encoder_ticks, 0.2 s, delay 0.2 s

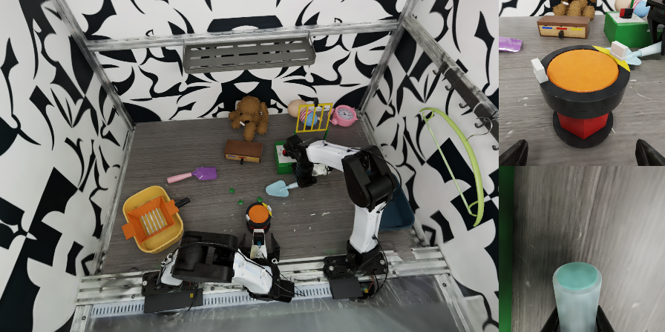R joints 23 109 72 -50 7 102, 326 -186 37, 7 -11 -99, -98 -20 -5, 23. L joints -104 116 55 -48 -72 -110, 105 13 68, 95 -8 -30, -9 -100 0, 85. Camera -181 50 940, 56 -3 -83, -8 -100 -2
2315,3288,2862,1475,2132,3209,23,866,3363,2673,1497,1231,794,85

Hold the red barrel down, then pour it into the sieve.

2316,3314,2854,1491,2143,3211,0,864,3370,2665,1491,1205,775,85
